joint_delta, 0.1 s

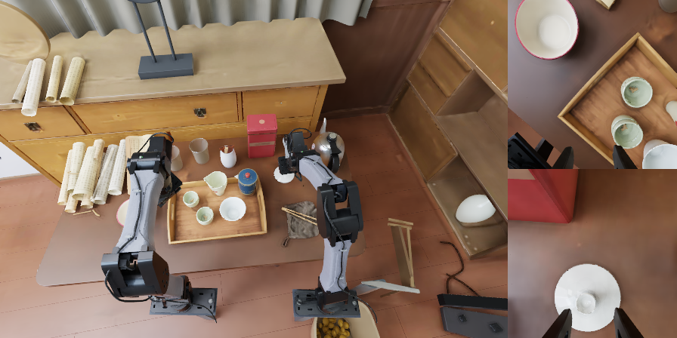R joints 12 117 87 -29 1 1, 492 -128 69, 48 9 -87, 17 -98 -1, 38. L joints 5 85 86 -82 -11 -45, 276 289 210, 13 21 -97, 78 -63 -3, 35. Camera -101 1 968, 54 1 -84, 1 -100 0

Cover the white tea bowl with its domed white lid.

R504512494510504509501 L515469482544469537501
